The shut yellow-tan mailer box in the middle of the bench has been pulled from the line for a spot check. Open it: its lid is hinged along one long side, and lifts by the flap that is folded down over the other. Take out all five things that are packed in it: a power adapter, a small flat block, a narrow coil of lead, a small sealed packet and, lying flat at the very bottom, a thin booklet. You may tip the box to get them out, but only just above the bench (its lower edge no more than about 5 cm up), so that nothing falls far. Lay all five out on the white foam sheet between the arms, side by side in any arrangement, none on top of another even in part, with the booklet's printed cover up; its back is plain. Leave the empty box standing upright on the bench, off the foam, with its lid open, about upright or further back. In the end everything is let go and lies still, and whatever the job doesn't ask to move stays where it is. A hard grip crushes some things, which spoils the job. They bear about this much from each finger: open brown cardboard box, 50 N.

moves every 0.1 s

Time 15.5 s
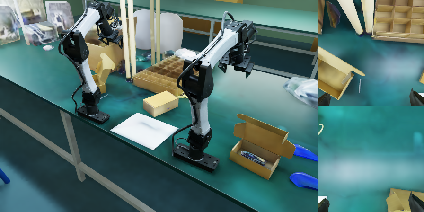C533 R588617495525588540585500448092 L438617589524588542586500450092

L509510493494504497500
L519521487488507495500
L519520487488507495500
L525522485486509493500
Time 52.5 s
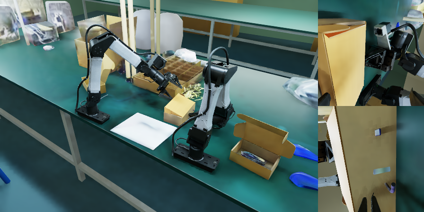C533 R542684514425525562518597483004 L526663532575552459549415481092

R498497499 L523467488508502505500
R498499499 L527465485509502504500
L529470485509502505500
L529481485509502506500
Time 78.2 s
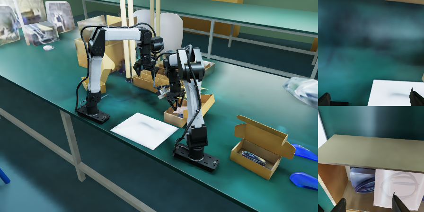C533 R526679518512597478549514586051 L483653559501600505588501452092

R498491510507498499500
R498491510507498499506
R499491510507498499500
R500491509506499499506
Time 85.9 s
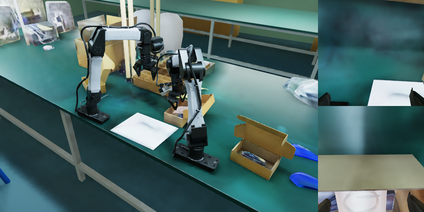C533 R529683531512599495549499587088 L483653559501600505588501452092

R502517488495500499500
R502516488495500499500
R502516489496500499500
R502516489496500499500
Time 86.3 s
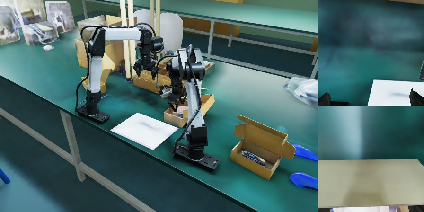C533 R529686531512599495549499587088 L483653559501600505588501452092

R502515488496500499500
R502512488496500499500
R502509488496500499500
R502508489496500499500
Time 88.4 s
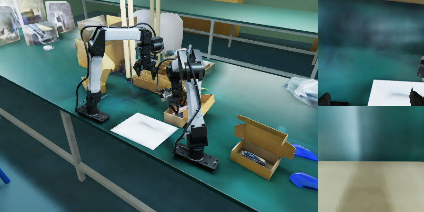C533 R530689528513599491549501587070 L483653559501600505588501452092

R500500500500500501495
R500500500500500500506
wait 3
R500487500
R500474500
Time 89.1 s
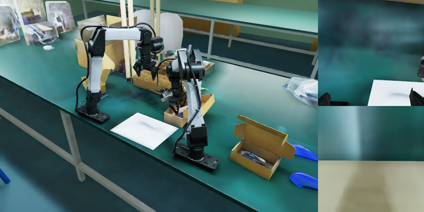C533 R530689527513599489549503587070 L483653559501600505588501452092

R496453502
R492436508505500502500
R482444503510501503500
R472459493512501505500
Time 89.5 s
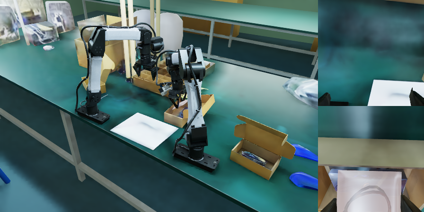C533 R529676525514598487549504587070 L483653559501600505588501452092

R467473480510501505500
R467485471506503505500
R467489469505504505500
R467489470506504506500
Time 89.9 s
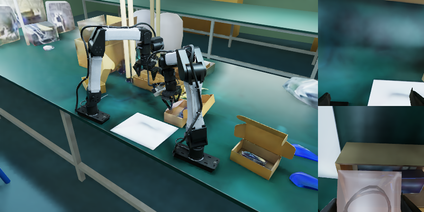C533 R519673514513599491547502588070 L483653559501600505588501452092

R467490470507505507500
R467491470507505508500
R466493470506505508500
R467495469506505509500
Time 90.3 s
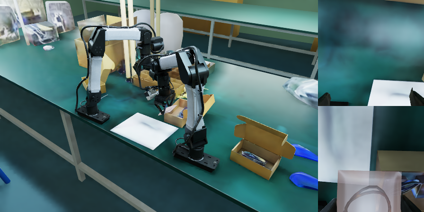C533 R510674504509600495548500588070 L483653559501600505588501452092

R467496468506506509500
R468496468506506509500
R467496468505506509500
R468498468505506509500
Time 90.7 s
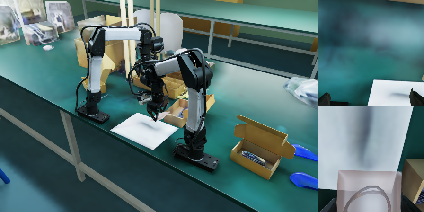C533 R500675493503600500548498588070 L483653559501600505588501452092

R468498468505507509500
R470502468504507509500
R471506469504507509500
R476507474503507508500
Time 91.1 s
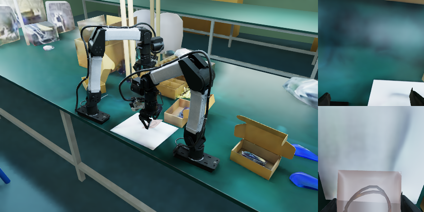C533 R491679482498600505549497587070 L483653559501600505588501452092

R482512481502506506500
R487514488502506506500
R491515491501504504500
R494510493501503503500
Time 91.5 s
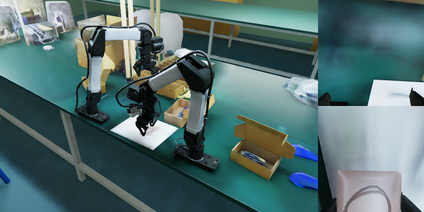C533 R488685478494600507552498585070 L483653559501600505588501452092

R494509495500503502500
R495510496
R495511497
R496510497
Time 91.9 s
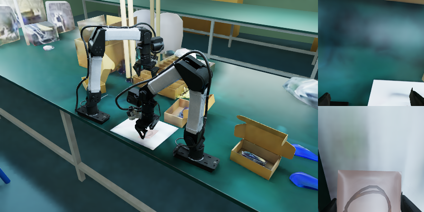C533 R487689477493600507553498585070 L483653559501600505588501452092

R496508497
R496507497
R496507497
R495508497
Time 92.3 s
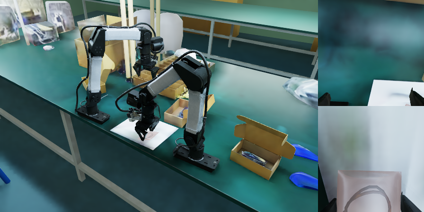C533 R487691476494600507554498584070 L483653559501600505588501452092

R496507498
R496506498
R496506498
R496505498
R496505498
R496505498
R496505498
R496505498
R496505498
R496505498
R496505498
R496505498
R496505498
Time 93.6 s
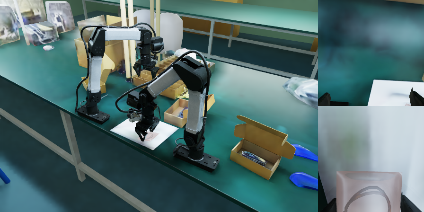C533 R487691476494600507554497584070 L483653559501600505588501452092

R496504498500499501523
R496504498500499501523
R497502498500499501512
R497499500
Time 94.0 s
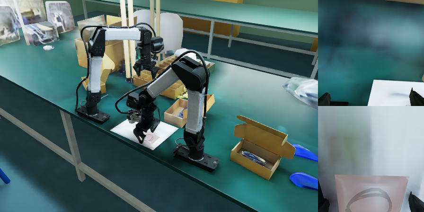C533 R487693476494600507554497584092 L483653559501600505588501452092

R497499500
R497499500
R497492500
R498485500
R500464502499505501500
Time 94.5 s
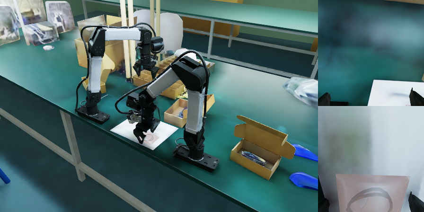C533 R488692475496600506554497584092 L483653559501600505588501452092

R499443507500509502500
R498437521502516506500
R504444530503521507500
R517463534501525504500
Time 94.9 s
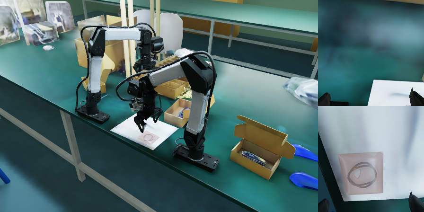C533 R490677479497600505565499576092 L483653559501600505588501452092

R522474535501525503500
R525480536501525502500
R526482536500524502500
R527484536500524502500
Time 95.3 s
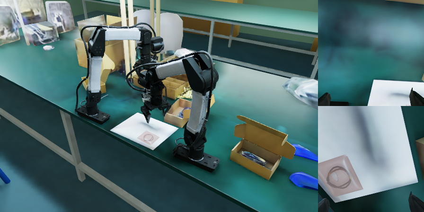C533 R499674490497600505583500556092 L483653559501600505588501452092

R528486536500524501500
R529489535499524500500
R529489535498524500500
R530489535498524500500
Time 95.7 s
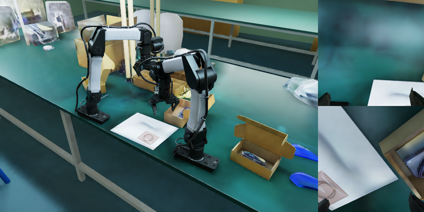C533 R509672501499600503595500533092 L483653559501600505588501452092

R530490535499524500500
R520491524500517500500
R522495523500516500500
R525497523499516500500
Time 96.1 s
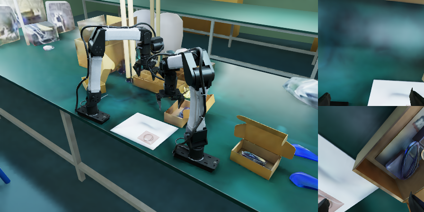C533 R516672509499600501599500514092 L483653559501600505588501452092

R527498524499516500500
R523499520500513500500
R520499516500511500500
R518500514500509500500
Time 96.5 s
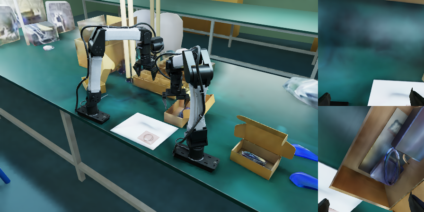C533 R523675513500600498600500501092 L483653559501600505588501452092

R515499514501508500500
R513498514501507500500
R511497514502506500500
R511496513502506500500
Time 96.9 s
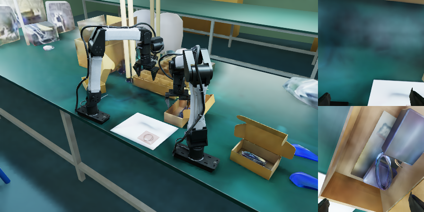C533 R527676515500600497600499496092 L483653559501600505588501452092

R510496513502505500500
R511496513502505500500
R510496513502505500500
R508495511503504500500
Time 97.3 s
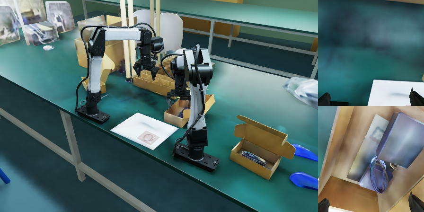C533 R529677516500600496600499493092 L483653559501600505588501452092

R506494511503503500500
R505494509502503500500
R505494508502503500500
R505494508502503500500
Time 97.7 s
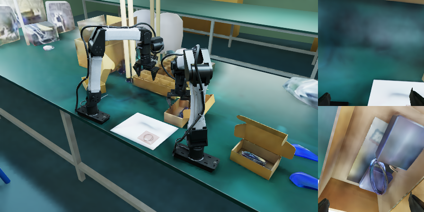C533 R529677517500600497600500492092 L483653559501600505588501452092

R505493508502503500500
R504494506
R502497503
hold
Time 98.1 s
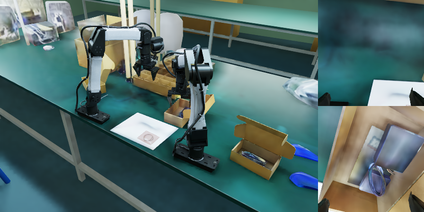C533 R530676519500600500600500490092 L483653559501600505588501452092

hold
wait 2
R501500498499493497495
R501500496497486494495
R501503495497482492492
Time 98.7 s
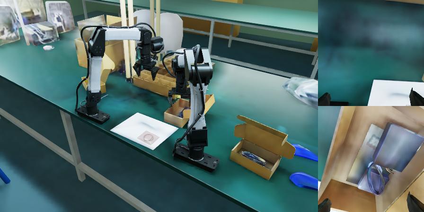C533 R530676518501600498600499494086 L483653559501600505588501452092

R503506496497480491492
R503512496498484493492
R504519496499489495492
R504523494498493496492
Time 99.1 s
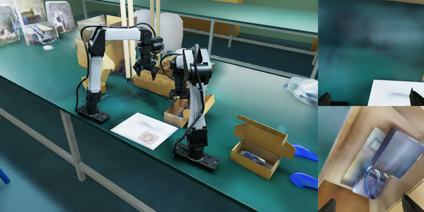C533 R530679519505600498600495505074 L483653559501600505588501452092

R504525491497495496492
R504523491497495496492
R503517491497496497492
R503515491497496497492
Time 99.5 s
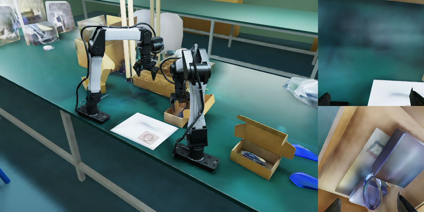C533 R531683519506600497600494506062 L483653559501600505588501452092

R503515492498496497492
R503516491498496497492
R504515490498497497492
R504514491497497497492
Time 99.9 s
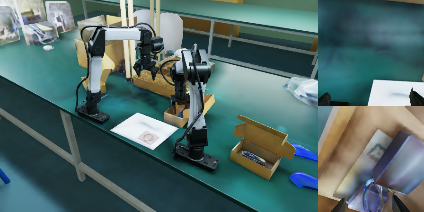C533 R531686518506600498600494507052 L483653559501600505588501452092

R503513491497497497492
R502512492498496497494
R503509492498496497500
R503508491498497497500
